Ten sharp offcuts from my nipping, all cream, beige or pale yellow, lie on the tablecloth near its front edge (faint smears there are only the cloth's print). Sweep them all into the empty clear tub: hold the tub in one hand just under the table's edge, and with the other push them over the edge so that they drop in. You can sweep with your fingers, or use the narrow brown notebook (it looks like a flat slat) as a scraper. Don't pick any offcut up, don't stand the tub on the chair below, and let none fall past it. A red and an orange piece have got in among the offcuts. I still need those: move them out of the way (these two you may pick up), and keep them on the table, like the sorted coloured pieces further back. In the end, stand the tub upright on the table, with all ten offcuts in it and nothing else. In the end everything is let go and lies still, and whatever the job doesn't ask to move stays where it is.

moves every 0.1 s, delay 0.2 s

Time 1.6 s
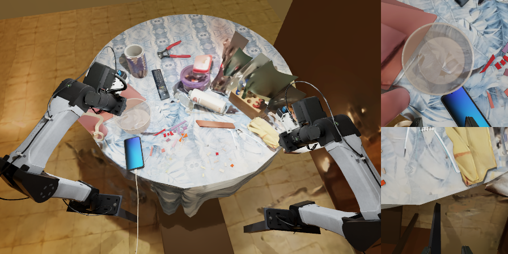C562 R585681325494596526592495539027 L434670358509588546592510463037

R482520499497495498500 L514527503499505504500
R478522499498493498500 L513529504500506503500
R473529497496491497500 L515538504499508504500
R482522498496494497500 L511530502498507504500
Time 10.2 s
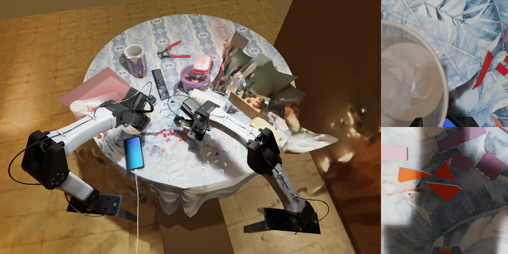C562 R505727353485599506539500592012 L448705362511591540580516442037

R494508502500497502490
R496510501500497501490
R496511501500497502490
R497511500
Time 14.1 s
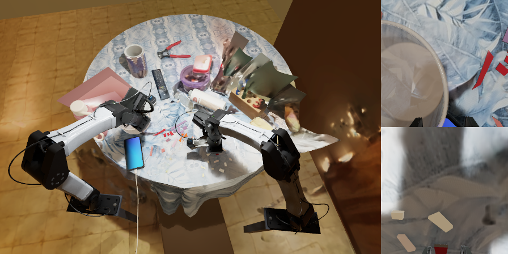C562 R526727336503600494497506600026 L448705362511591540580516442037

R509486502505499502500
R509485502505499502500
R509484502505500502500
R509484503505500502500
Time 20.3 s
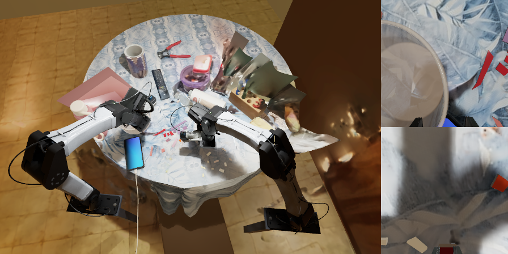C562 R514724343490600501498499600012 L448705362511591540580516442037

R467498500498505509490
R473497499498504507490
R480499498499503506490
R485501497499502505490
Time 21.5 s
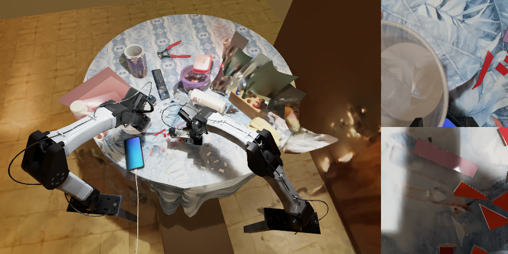C562 R500729347479598502505499600012 L448705362511591540580516442037

R496503492
R496502491
R496502491
R496502491
R496500493
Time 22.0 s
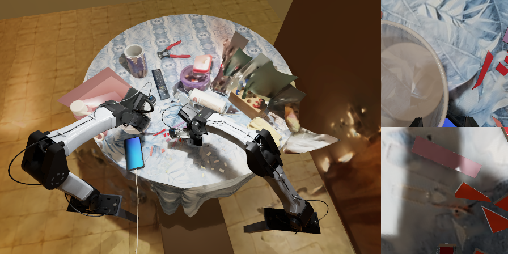C562 R501731347479598502505499600012 L448705362511591540580516442037

R497499496
R499499498
hold
hold
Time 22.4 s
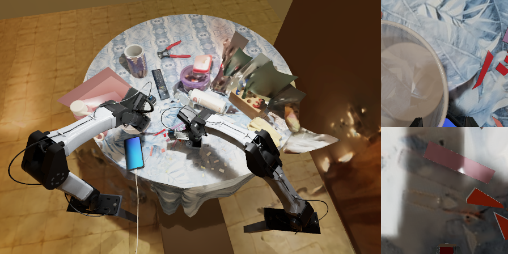C562 R500731345478598500505501600012 L448705362511591540580516442037

hold
R500499501501500500515 L502510504
R500499501501500500515 L503520509
R501487501501500500512 L503532512
R502476501 L502543511497500502500
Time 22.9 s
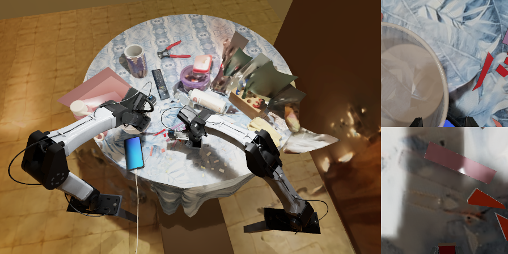C562 R499731344478598500505502600020 L448705363512590542580516443037

R512470512501500500530 L501542508496500502500
R517465525503500502529 L499535507496500502500
R515467528504500504513 L498526505497500501500
R522473535505500504500 L497519503
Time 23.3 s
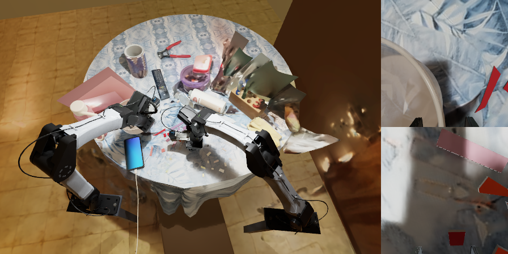C562 R502730343482598496505505600048 L451714367512589543580516443037

R526477536505499504500 L497515500497500501500
R526477534505497504500 L497512500497500501500
R529478534504497504500 L497512501
R530479534504497504500 L497512501
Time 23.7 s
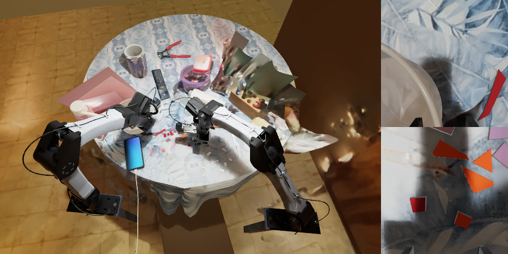C562 R508728350481598497508505600054 L451717368513590543580516443037

R527479533505497504500 L497512501
R527479535505497504500 L498509500
R528480535505496504500 L500504500
R525484533504496504500
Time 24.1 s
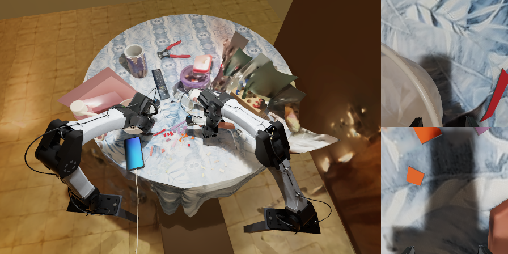C562 R519728359480598497509505600054 L450719368512590541580516442037

R524491529503497502500 L500502500500500500464
R522496525502497501500 L500501500500500500464
R514497517502497501500 L499501500500500501488
R507495511502497502500
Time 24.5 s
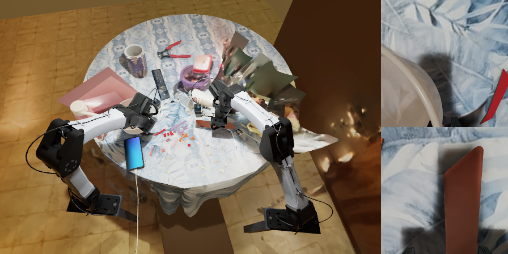C562 R528724369478598500509502600054 L450719368512590541580516442009

R503493507502497502500 L499487499
R501493505502497501500 L499474499
R502494506 L502459496
R502493506 L506447496503501498497
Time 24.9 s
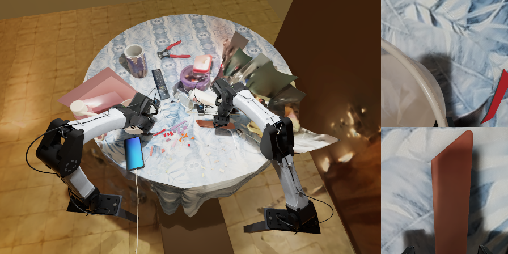C562 R531725371478597499508503600054 L450719367511591540580516442004

R502495505 L510446501507501496497
R502498503 L516452494509504494497
R502499502 L519465478508508495497
L520474465506511496497
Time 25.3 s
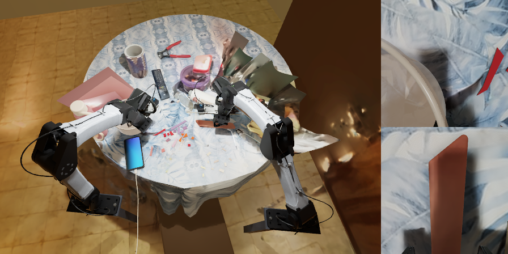C562 R530723372477597500506501600054 L448713364508594534579515440004

L513483470504508497497
L511488470503507498497
L512490465502508498497
L515490458502510498497
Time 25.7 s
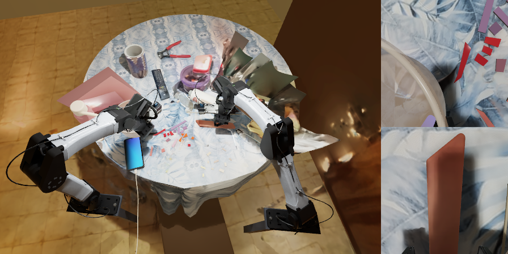C562 R531723373477597501505501600054 L452707355514592537573516434004

L511488469503507498497
L510490469503507498497
L510492465502507498497
L512491458502508498497
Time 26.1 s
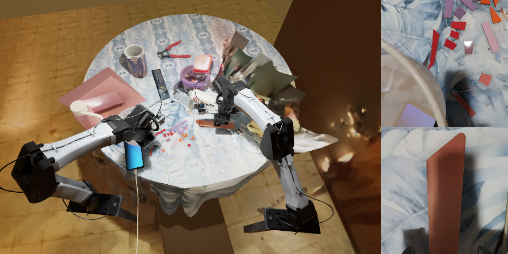C562 R531723373477597501505501600054 L456707344518592536566515427004

L509490471503505498497
L508491471503505498497
L508492468503505499497
L510492460503507498497
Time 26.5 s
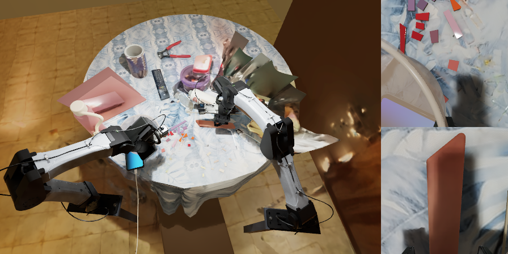C562 R531723373477597501505501600054 L460707331523592533558514420004

L507491472503504498497
L505492472503504498497
L507493468503505498497
L509494461503507498497
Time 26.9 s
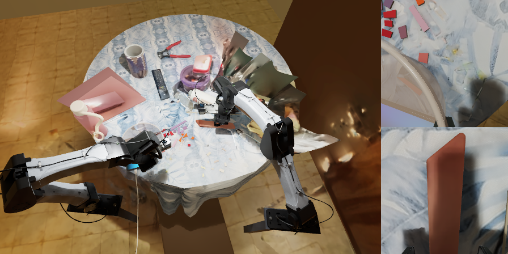C562 R531723373477597501505501600054 L463707320526592530549514414004

L506492473503504498497
L505493474503503498497
L506493469503504498497
L509493462502506498497
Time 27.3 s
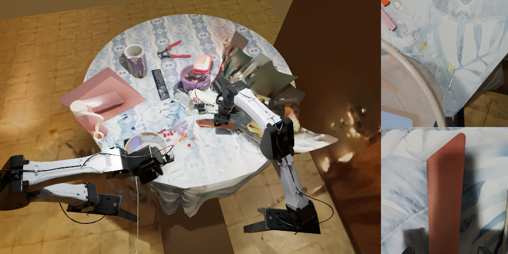C562 R531723373477597501505501600054 L466707308529592527540514410004

L506493474502503497497
L506493474503503497497
L508493470503504497497
L510494462502506497497
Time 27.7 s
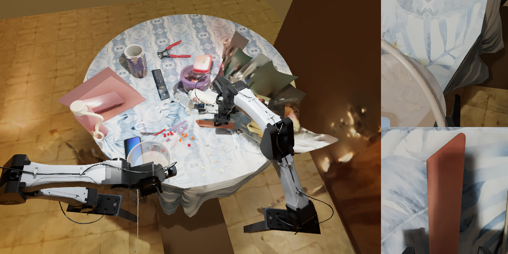C562 R531723373477597501505501600054 L469708297531592524532514406004

L507494475502503498497
L508494475502503498497
L511492470503504497497
L515491462502506496497
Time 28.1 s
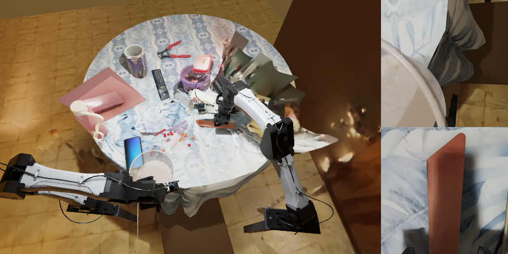C562 R531723373477597501505501600054 L471709285533592521523514404004

L515488473502503495497
L517485473501503494497
L519484468501504494497
L521485460501507494497
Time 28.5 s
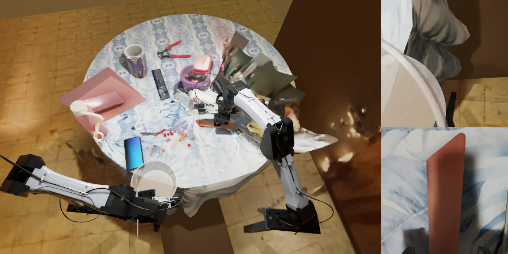C562 R531723373477597501505501600055 L472711274532593519514515402004

L518485471501504494497
L517486472501504494497
L518485472501504493497
L518485470500504493497
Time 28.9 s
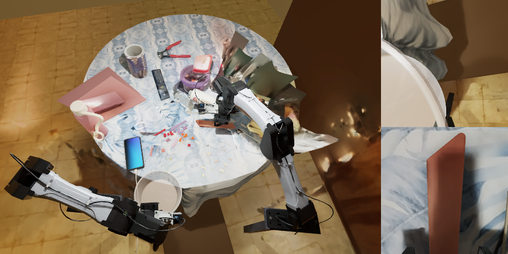C562 R531723373477597501505501600055 L475711264533593516505516401004

L517485474500503493497
L517484478500502493497
L515484483500501493497
L515484485500501493497
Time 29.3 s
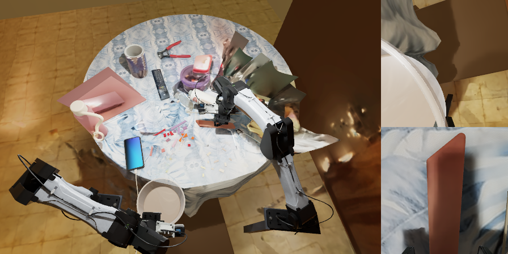C562 R531723373477597501505501600055 L476711257534593515499516401004

L514484486500501494497
L514485485499501494497
L513485486499501494497
L512485486499501494497
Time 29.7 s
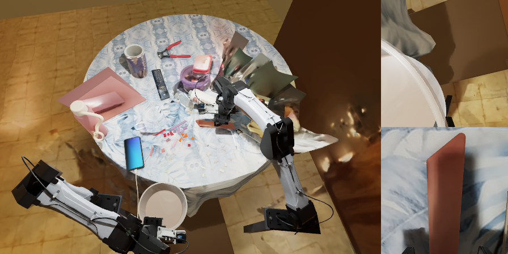C562 R531723373477597501505501600055 L478711252535593514496516401004

L513485485499501494497
L512485487499501494497
L511485490499500494497
L510485492499499494497
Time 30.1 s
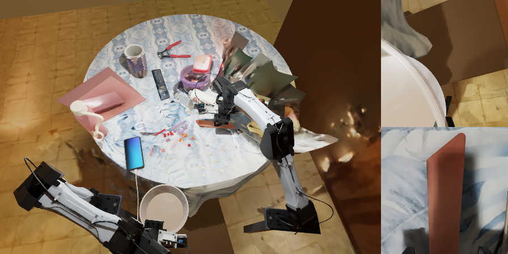C562 R531723373477597501505501600055 L479711250535593513494516402004

L511485492499499494497
L511485492499499493497
L510485492499500494497
L508487495500499495497
L505491498500499496497
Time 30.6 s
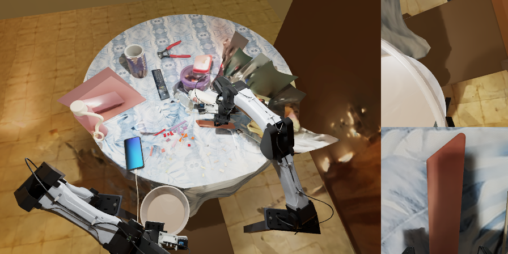C562 R531723373477597501505501600055 L480710248537592512494516401004

L502495500
L500498501
hold
hold
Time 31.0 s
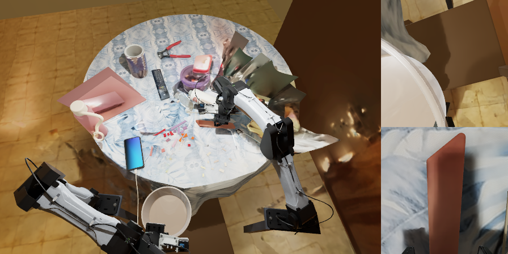C562 R531723373477597501505501600055 L482708248540591513495516401004

hold
hold
hold
hold
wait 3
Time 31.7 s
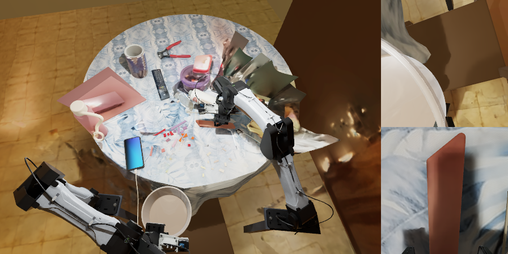C562 R531723373477597501505501600055 L482708248540591513495516401004

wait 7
R501510499500502500500 L499514500
R502520497500503500500 L499527500
R504524494498503500500 L495541502501500503497
R505516493498503500500 L493549503502500504497
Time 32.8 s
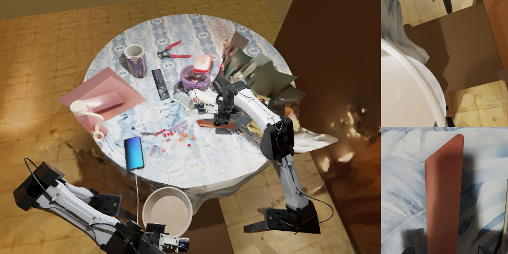C562 R531725373477597501506500600055 L483708247543590511496514401004

R502505498 L493549504503500506497
R501500498 L491551505504500506497
R502499496 L493551504503500505497
R502499496 L492548505503500505497
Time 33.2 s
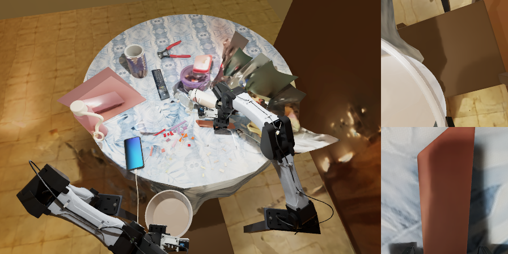C562 R531731372477597500507501600055 L483719247544589511496514401004

R502499496 L491549506503500506497
R502499496 L492550505503500505497
R502499496 L491548506503500506497
R502499496 L491550508504500506497
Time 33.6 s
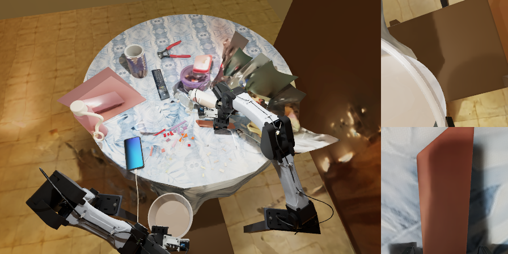C562 R531731373477597501507501600055 L484733246545589510496513401004

R502499497 L494550508503500505497
R501499498 L494546509503500505497
R501499498499500500460 L503535518504500506497
R501499498500500500460 L517524523503501506497
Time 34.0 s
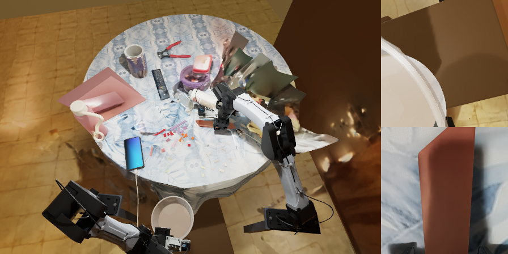C562 R532731372477597501508501600055 L484746246545589510496513401004

R500499498500500500466 L520516520502500504497
R500499499500499500469 L530508516
R499499500500499500469 L534506515
R499499500500499500469 L530506515
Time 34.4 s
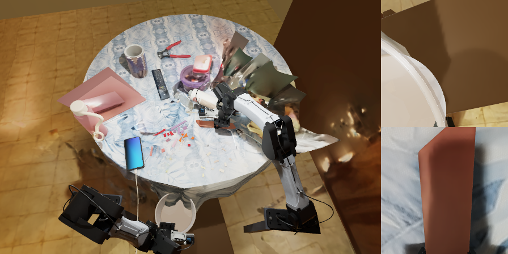C562 R532731372477597500509502600032 L488752252542590513496516401004

R498487501 L529508517500502503497
R498475502 L530509518500503504497
R497473505 L526508516500502504497
R495470505507503502490 L528508517500502504497
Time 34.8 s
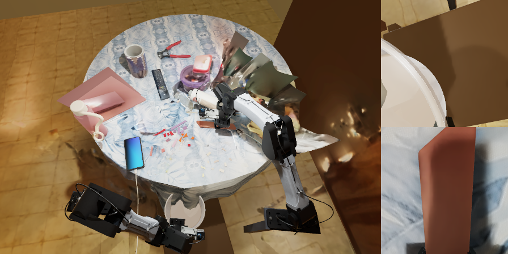C562 R533731370478598497509505600032 L499752256543589513497516401004

R499470496508506501490 L531509518500502504497
R500470493508506500490 L527509516500502503497
R502470488512511500490 L528509518500502503497
R502476479514515500490 L530509518500502503497
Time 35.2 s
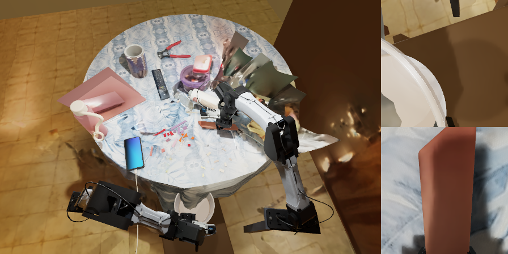C562 R535727368480598498512505599032 L509751261543590513496516401004

R503483476510513499490 L527510517499501503497
R505485475510516498490 L528509519499501503497
R507488477512518498490 L530510519499501503497
R507488480511516498490 L527510517499501503497
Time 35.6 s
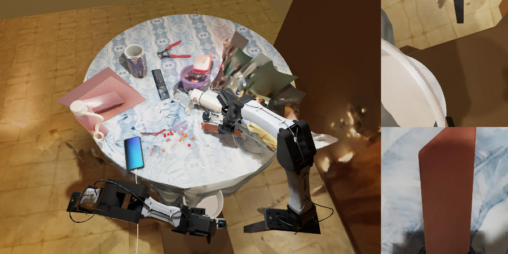C562 R537724360481598510524495597032 L518751266543589513496516401004

R504491486510513499490 L525509517499501503497
R502495493509511500490 L522509515499502503497
R503499493508509499490 L522508514
R500496497507507499490 L514509512
